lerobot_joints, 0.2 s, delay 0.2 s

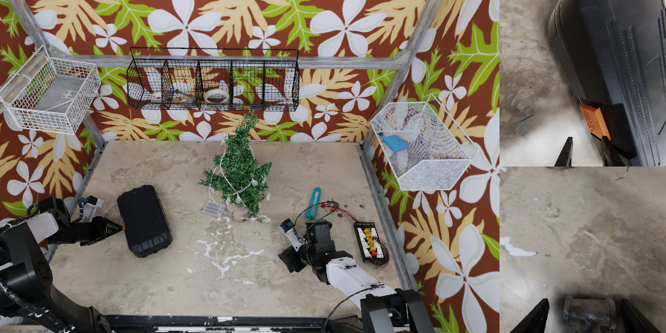R joints 10 71 22 -7 -16 -22, 260 -208 20, 47 37 -80, 61 -79 -1, 71. L joints 31 97 52 -35 41 16, 315 360 46, 44 -51 -74, 2 -82 57, 24. Camera -104 -75 877, 64 0 -77, 0 -100 0
{"right_j1.pos": 9.6, "right_j2.pos": 71.0, "right_j3.pos": 22.3, "right_j4.pos": -7.0, "right_j5.pos": -16.4, "right_j6.pos": -22.0, "right_grip.pos": 78, "left_j1.pos": 31.0, "left_j2.pos": 96.6, "left_j3.pos": 51.7, "left_j4.pos": -35.1, "left_j5.pos": 41.4, "left_j6.pos": 16.1, "left_grip.pos": 26}

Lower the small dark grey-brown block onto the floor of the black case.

{"right_j1.pos": 9.5, "right_j2.pos": 71.6, "right_j3.pos": 20.9, "right_j4.pos": -5.1, "right_j5.pos": -14.9, "right_j6.pos": -21.2, "right_grip.pos": 42, "left_j1.pos": 38.4, "left_j2.pos": 103.0, "left_j3.pos": 55.9, "left_j4.pos": -37.3, "left_j5.pos": 54.3, "left_j6.pos": 12.8, "left_grip.pos": 63}
